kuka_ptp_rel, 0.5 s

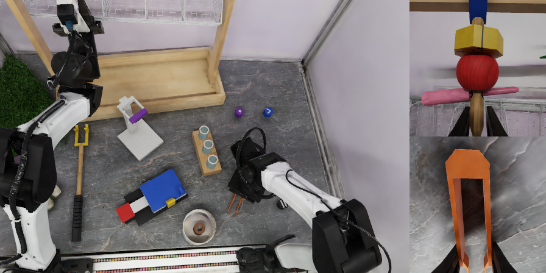R joints 20 85 43 -48 0 50, 206 -233 18, 0 0 -100, -52 -85 0, 35. L joints -14 123 93 69 -19 14, 590 212 406, 81 12 57, 15 -99 1, 16. Camera 5 -6 865, 42 -13 -90, -6 -99 11

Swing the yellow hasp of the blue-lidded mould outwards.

R: PTP_REL {A1 -3.24, A2 -6.11, A3 6.38, A4 -12.07, A5 0.18, A6 8.95}
R: GRIP(33.0)
L: PTP_REL {A1 -2.24, A2 -8.29, A3 -12.55, A4 -6.17, A5 -4.14, A6 -0.77}
L: GRIP(36.4)
